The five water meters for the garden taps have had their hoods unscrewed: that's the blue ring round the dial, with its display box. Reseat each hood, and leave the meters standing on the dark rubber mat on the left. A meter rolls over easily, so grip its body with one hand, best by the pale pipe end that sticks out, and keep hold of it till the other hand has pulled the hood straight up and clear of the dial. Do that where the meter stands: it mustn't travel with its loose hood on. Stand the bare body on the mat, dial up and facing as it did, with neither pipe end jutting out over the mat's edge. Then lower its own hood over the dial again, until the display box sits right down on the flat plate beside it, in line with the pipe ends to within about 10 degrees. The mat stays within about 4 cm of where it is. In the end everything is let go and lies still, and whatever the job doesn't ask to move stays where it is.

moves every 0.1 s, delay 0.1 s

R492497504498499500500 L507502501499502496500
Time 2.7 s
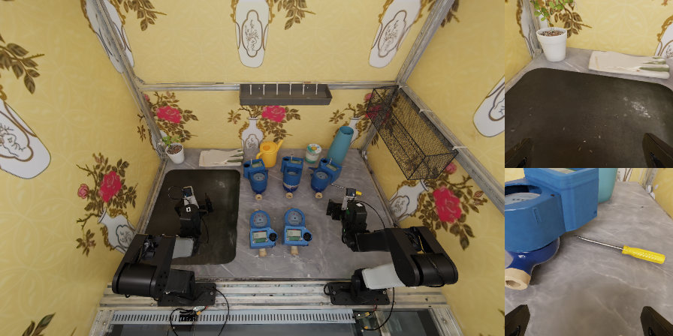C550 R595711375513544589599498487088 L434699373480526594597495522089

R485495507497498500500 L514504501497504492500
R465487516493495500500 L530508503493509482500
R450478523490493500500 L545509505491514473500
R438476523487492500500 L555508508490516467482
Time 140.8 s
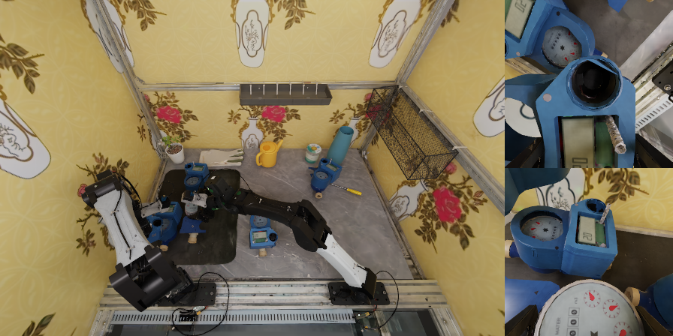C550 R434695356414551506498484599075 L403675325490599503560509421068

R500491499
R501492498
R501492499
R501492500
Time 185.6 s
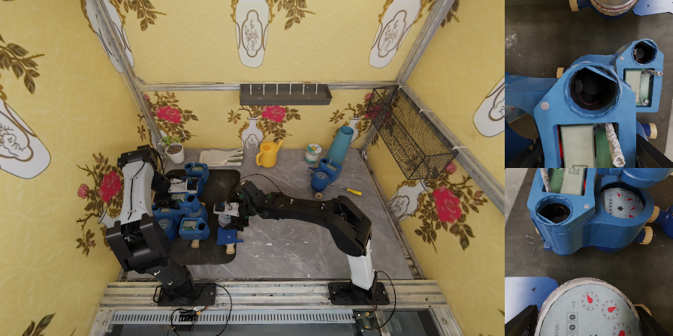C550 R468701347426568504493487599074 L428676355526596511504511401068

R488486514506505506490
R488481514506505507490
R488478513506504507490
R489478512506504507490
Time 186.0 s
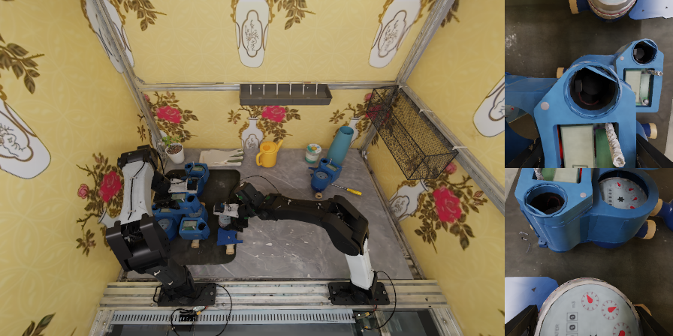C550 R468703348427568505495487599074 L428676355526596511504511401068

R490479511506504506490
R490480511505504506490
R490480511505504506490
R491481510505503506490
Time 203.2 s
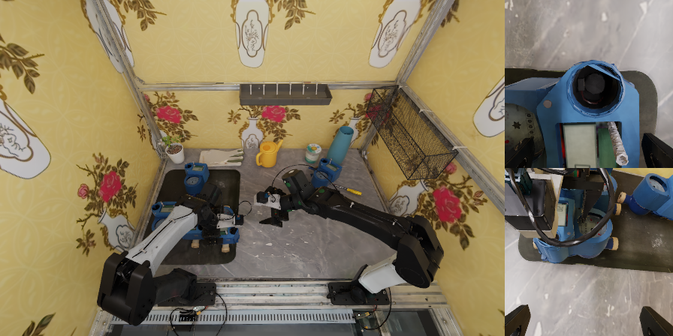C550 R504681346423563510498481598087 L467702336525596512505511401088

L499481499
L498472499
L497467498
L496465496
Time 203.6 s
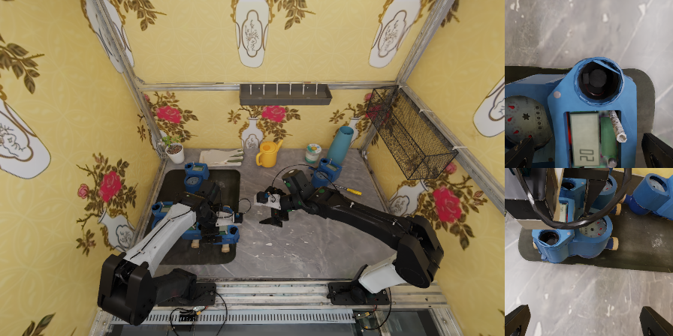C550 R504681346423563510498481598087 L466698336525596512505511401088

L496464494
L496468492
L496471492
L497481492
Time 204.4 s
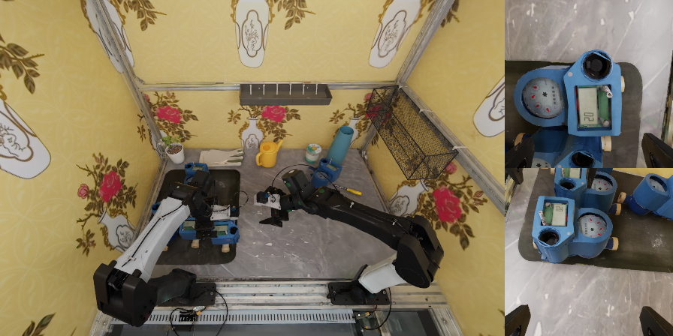C550 R504681346423563510498481598087 L464686335525596511505510401088

L502493499
L501494500
L501495500
L501497500
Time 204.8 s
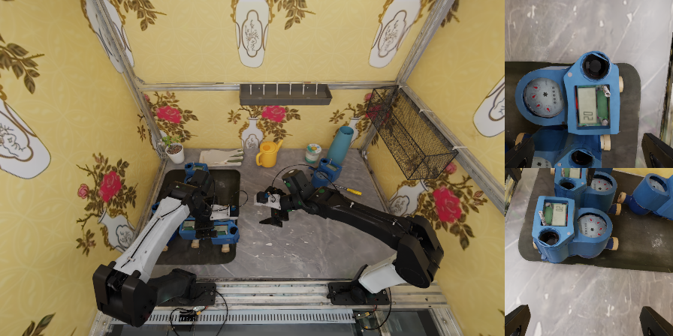C550 R504681346423563510498481598087 L464685335525596511505510401088

L500499500
hold
hold
R509501507499503500500 L509502504501498499500
R519502514498505499500 L518503507503496498500
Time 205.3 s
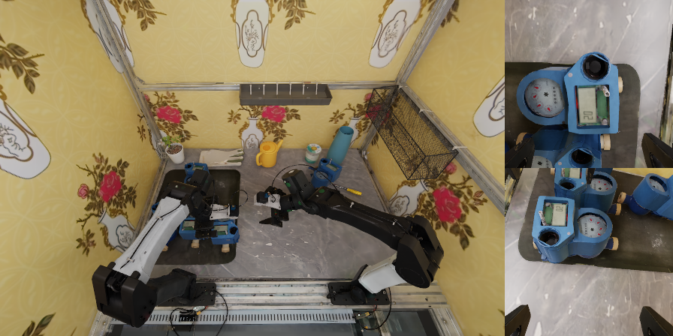C550 R504681346423563511498481598087 L464684335526596511505510401088

R541504529495511498500 L540507516505491496500
R559507539493515497500 L558512524508486494500
R570507543491516496500 L569518532510480492500
R571506540490516496500 L571521538511474491500
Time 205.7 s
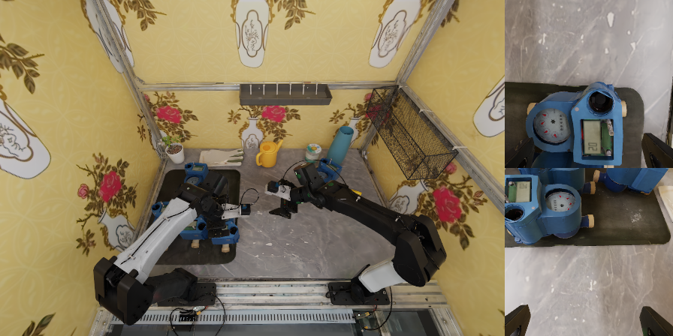C550 R518683359428566520514485598087 L478685337531594516507514401088

R567505538490514497500 L572520542514471489495
R565511536488513497500 L574518545516469487495
R566516536486513497500 L575518545518468484489
R566516536486514497500 L576517545520467482492
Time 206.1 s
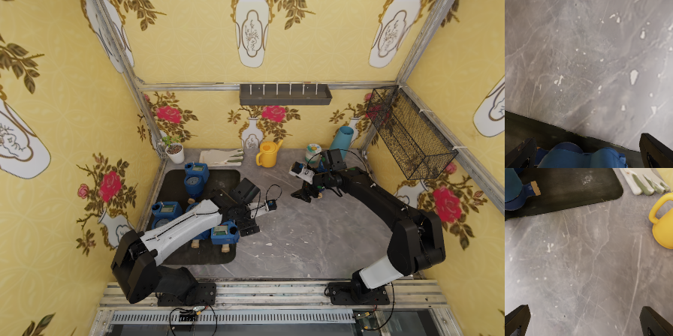C550 R542683377436570532535490593087 L501691344534589530527521406082

R565513535487514497500 L576516545521466480488
R564512535487514498500 L576513544523466478492
R562512534487514498500 L576510544524466476490
R562514533487514498500 L577502545527466473493
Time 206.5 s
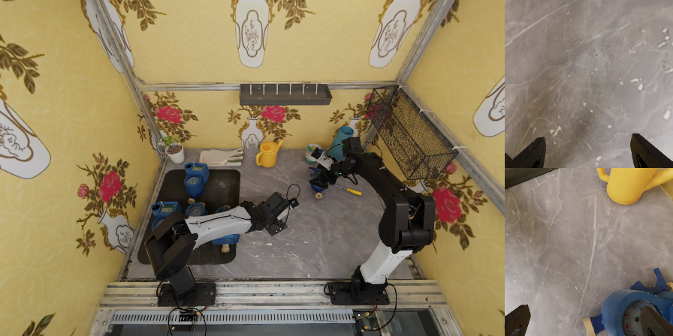C550 R565685394446575537553497585087 L524702351534580549551528419068

R555516527487513497500 L577497545528466470500
R550516523487512497500 L573496543529466469500
R541515517488511498500 L568498540528467470500
R535514514488510499500 L563499536527468470500
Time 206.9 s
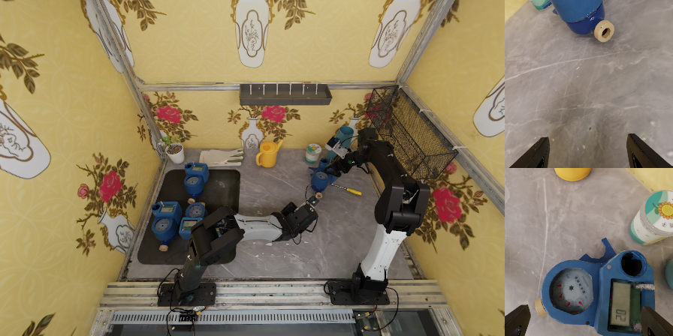C550 R585687408454579540566500576087 L549708361533560573574531441063

R527514507489508499500 L552498531525471472500
R521513504489507500500 L543498526523473475500
R511513496490505501500 L530499522519477480500
R504512493491503502500 L522500519516480483500
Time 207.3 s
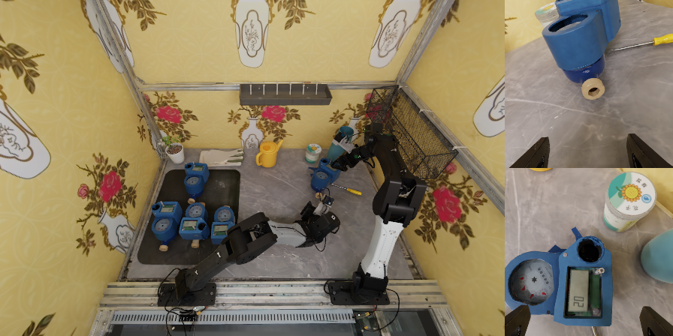C550 R594687415459582540571501570087 L569711370527536589591522464063

R500512490492502502500 L508506518511485490500
R499511492494502502500 L499512519507488496500
R500510494494502502500 L493515516504491500500
R500510494494501502500 L492516514503493502500
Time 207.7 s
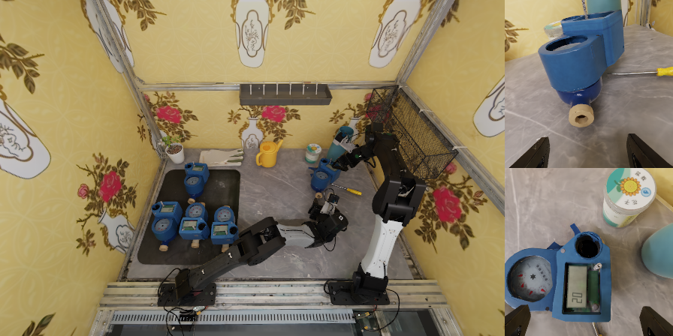C550 R595688414460583539572502570087 L576711375522526594595515474063

R500510494495501502500 L489515512502494503500
R500508496497501501500 L489515508502494503500
R500503498 L491514504502495502500
R499502498 L493514501502495502500
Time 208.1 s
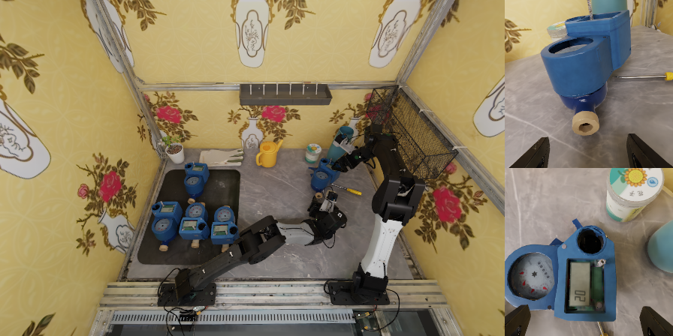C550 R595690413459584536572506569087 L575712378520525595596515476063

L494514501502495502500
L494514501502495502500
L494512500502496502500
R500497501 L495507500501497501500
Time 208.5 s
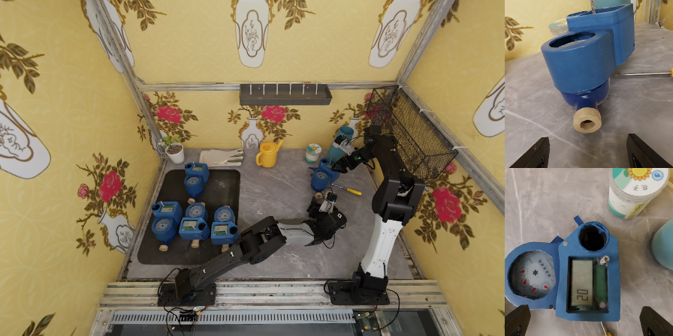C550 R595691412459584534573508568087 L574715379517525595596517478063

R500496501 L498499499
R500496501 L500497499
R500495501 L500497499
R500496501
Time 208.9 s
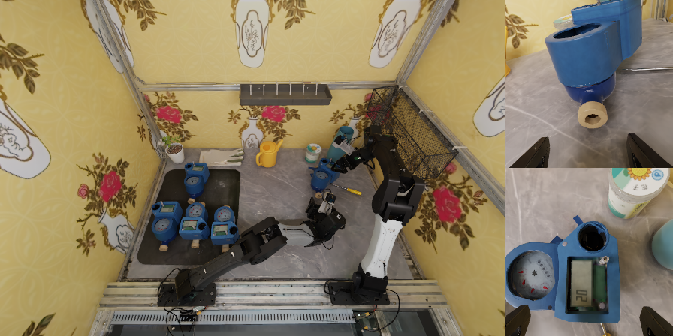C550 R595692413459584535573507568087 L573716379515524596596518480063

R500496500
R500496500
R500496500
R499500501
R498503502
R497508503501499499500
R496510504
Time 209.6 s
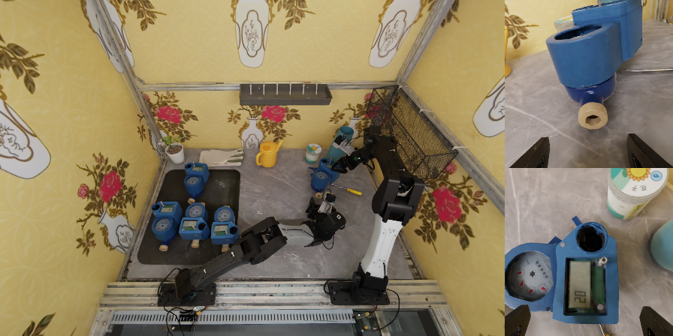C550 R595692413459584535573507568087 L573716379515524596596518481063

R495511506
R495511506
R493513507 L503501503
R491516506 L505503506
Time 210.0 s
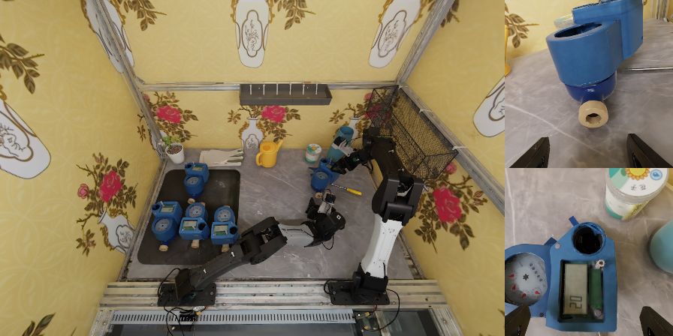C550 R594694414459584536573505569087 L573716379515524596596518481063

R491517506 L507506509
R492519506 L508509512
R493519506 L506516514
R494520506 L502521516499501503500
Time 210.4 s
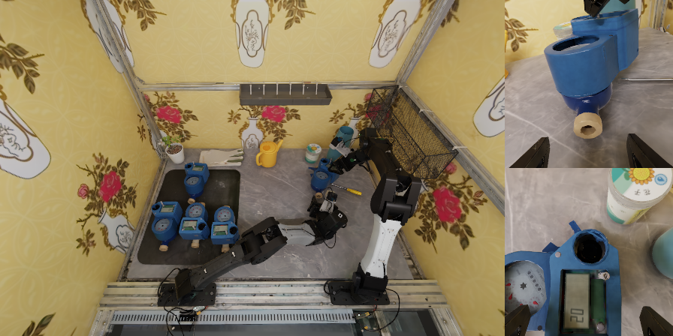C550 R592696415459583538572504569087 L575714380516522596597515481063

R495521504497500500500 L501520516499501504500
R495521503496500500500 L501517516499501504500
R496521502496500500500 L503513515499502503500
R496521501496500500500 L503512514499502503500
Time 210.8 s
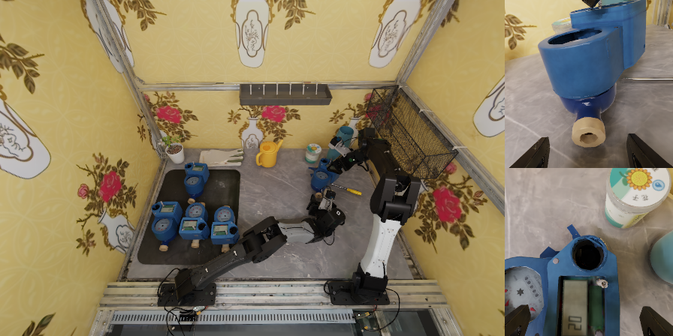C550 R592696416460583539572503569087 L575716384515523596597515481063

R497521501496500500500 L503513513499502503500
R497520501495500500500 L502515512499502504500
R497519501496500500500 L502516511499502504500
R497516501496500500500 L501516509498502505500
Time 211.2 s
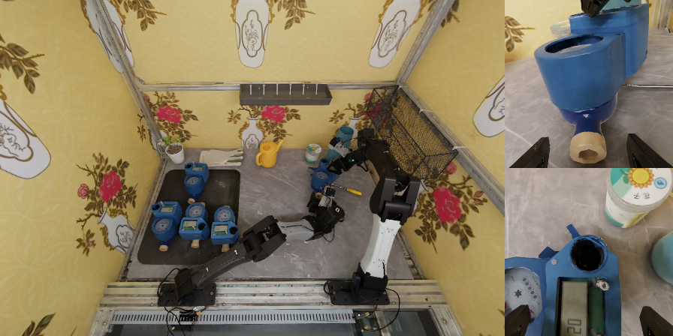C550 R592698417460583538573504569087 L576716387516522596597514481063

R498509501 L501515507498501504500
R500502500 L501513505499501504500
L501513504499501503500
R501498501 L500514504499501503500
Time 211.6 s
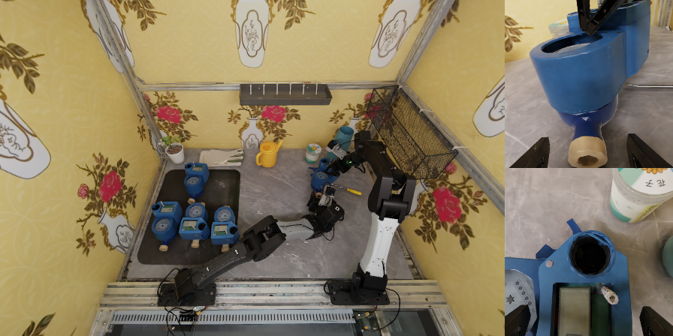C550 R591702416460585535572506569087 L576717389516523596597515481063

R501498501 L500514504499501503500
R501498501 L499512503499501503500
R501498501 L499507503
R501498501 L500501502
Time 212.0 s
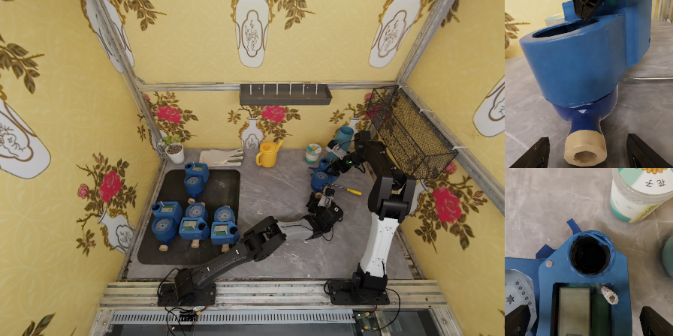C550 R591702416460585535572506569087 L576720389516524596597516480063

R500498501 L501497501
L501497500
hold
hold
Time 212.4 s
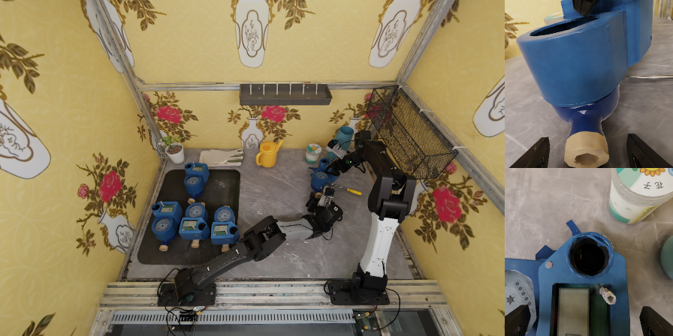C550 R591701417460584536572506569087 L576720390516524596596517480063

R500499499500500500462 L501499499500500500460
R500500499500500500462 L501499499500500500460
R500500499500500500480 L501499499500500500473
R501500500500500500483 L501499499500500500486
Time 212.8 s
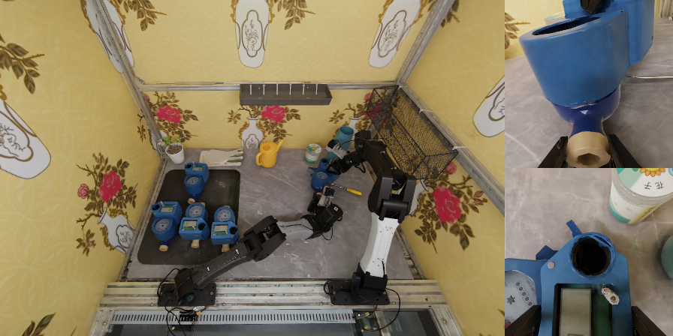C550 R591701417460584536572506569068 L576720390515524596596518480031

R501500500500500500483 L501499499500500500486
R500500500500500500483 L501499499500500500486
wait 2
R501497500
R500494500
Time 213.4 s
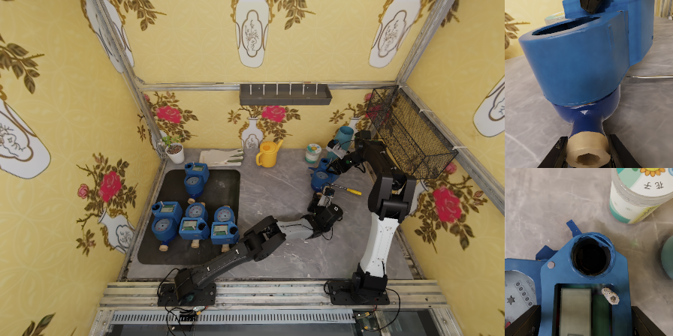C550 R591701417460584536572506569068 L576720390515524596596518480032

R500486501
R500478502
R500469503
R499464502
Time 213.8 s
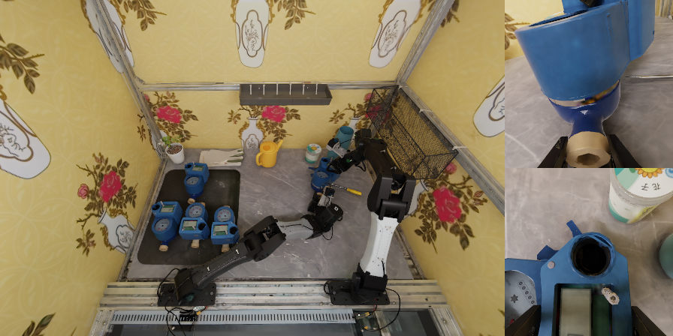C550 R591699417460585534573506568068 L576720390515524596596518480032

R499465502
R498469500
R498480497
R497489496498499502490
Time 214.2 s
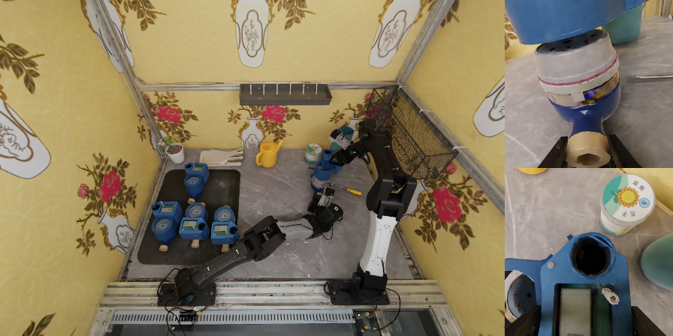C550 R591688419461584537573503569068 L576720390515524596596519480032

R498495495498499502490
R497497497
R497496499
R498494501
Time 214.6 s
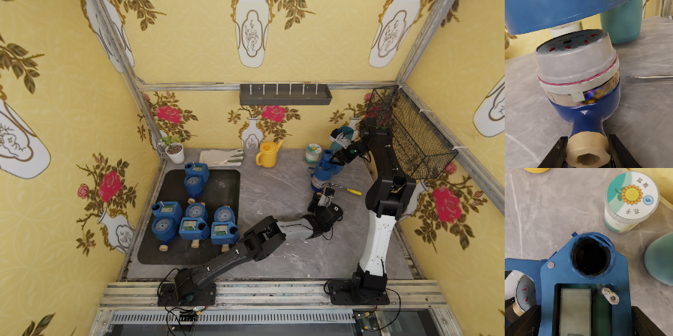C550 R591687418461585535573506568068 L576720390515524596596518480032

R498494502
R498494502
R498495502
R498496502
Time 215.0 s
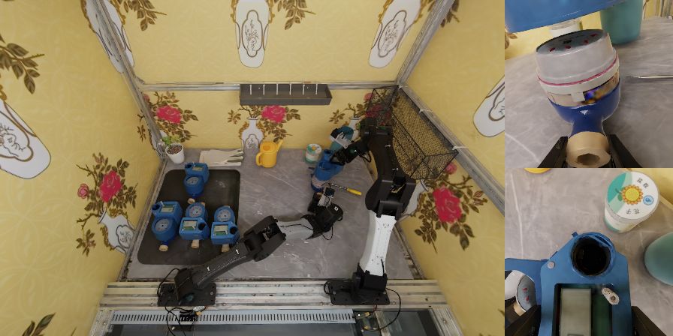C550 R591686418461585535573506568068 L576720390515524596596518480032

R498496501
R498497501
R498499500
hold
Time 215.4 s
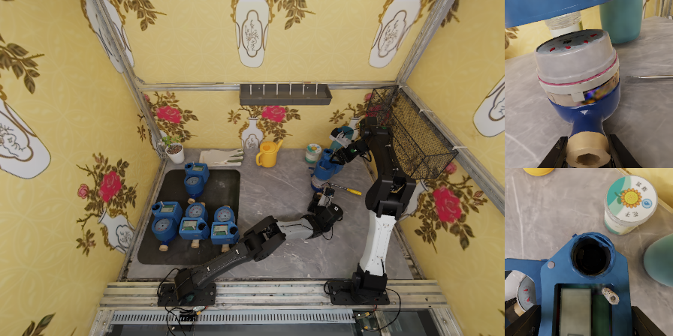C550 R591686418460585535573506569068 L576720390515524596596518480032

hold
hold
hold
hold
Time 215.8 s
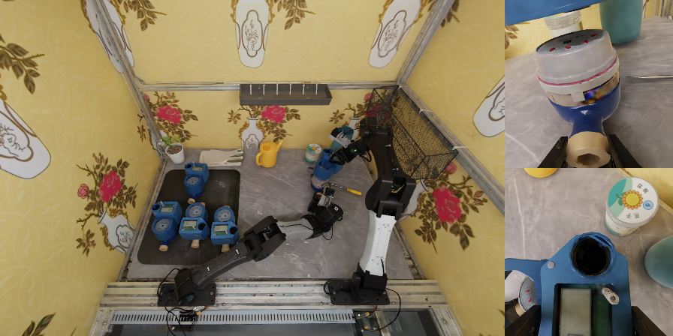C550 R590686418459584535572506569068 L576720390515524596596518480032

L500500500500500500532
L500500500500500500532
L500500500500500500522
hold
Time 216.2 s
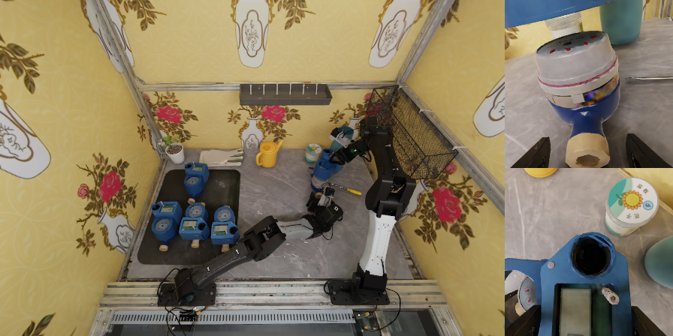C550 R590686418459584535572506569068 L576720390516524596596517480061

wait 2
L499501498
L499500496
L498499491
L496498487
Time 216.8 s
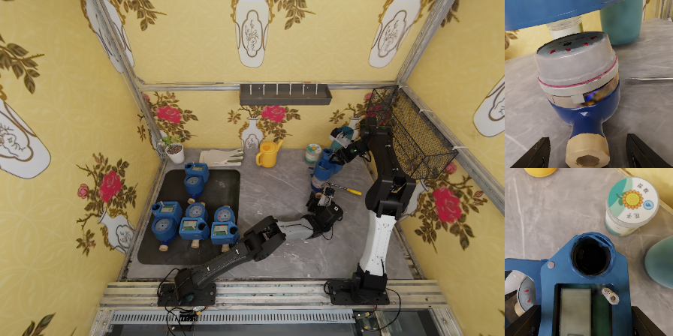C550 R590686418459584535572506569068 L576720390516524596596517480062

L494493482
L494489477
L490486478
L487482482
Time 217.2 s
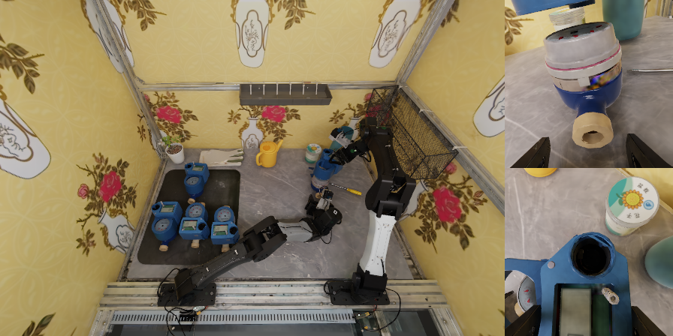C550 R590686418459584535572506569068 L574721386515524596597517481062

R501494500503500498490 L477478489498502502500
R501490500507500496490 L469474495497502501500
R501476497513500493490 L460471501494505501500
R502455497520500490490 L455468507491508500500
